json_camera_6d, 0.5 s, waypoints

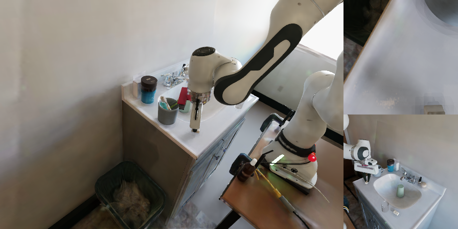R 100 57 794, -1 76 65, 20 -64 75, 18. Camera 579, 15 -73 -66
{"arm": {"position": [0.100, 0.057, 0.794], "rotation": [-0.980, -0.132, 0.146, 0.197, -0.636, 0.747], "gripper": 0.018}}

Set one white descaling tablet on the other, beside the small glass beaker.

{"arm": {"position": [0.102, 0.054, 0.793], "rotation": [-0.978, -0.144, 0.151, 0.208, -0.632, 0.746], "gripper": 0.011}}
